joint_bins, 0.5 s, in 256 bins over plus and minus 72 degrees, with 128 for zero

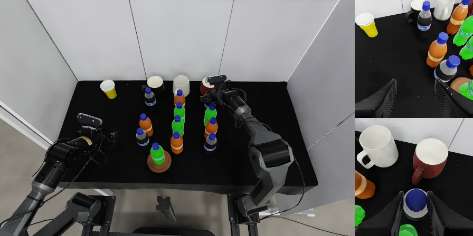R joints 14 101 -75 -3 27 4, 467 -193 156, 67 16 -72, 23 -97 -1, 29. L joints -22 45 -44 3 46 -4, 236 229 224, 68 -22 -70, -31 -95 0, 51. Camera -126 -47 912, 52 2 -85, 0 -100 -2

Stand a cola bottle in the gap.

135 121 98 130 162 125 32 128 128 128 128 128 128 135
